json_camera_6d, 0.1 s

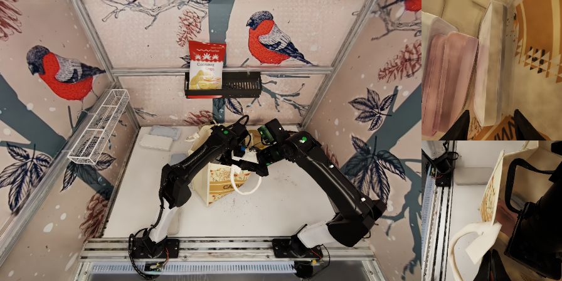R 121 110 670, -63 47 62, 2 -79 62, 4. L 118 128 805, 32 63 71, 83 18 -53, 49. Camera 887, -1 -64 -77
{"right": {"position": [0.121, 0.110, 0.670], "rotation": [-0.773, -0.407, -0.487, 0.024, -0.786, 0.618], "gripper": 0.004}, "left": {"position": [0.118, 0.128, 0.805], "rotation": [0.463, -0.755, 0.465, 0.828, 0.181, -0.531], "gripper": 0.049}}

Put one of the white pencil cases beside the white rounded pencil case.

{"right": {"position": [0.121, 0.110, 0.670], "rotation": [-0.773, -0.407, -0.487, 0.024, -0.786, 0.618], "gripper": 0.000}, "left": {"position": [0.122, 0.123, 0.807], "rotation": [0.456, -0.770, 0.447, 0.832, 0.189, -0.522], "gripper": 0.048}}
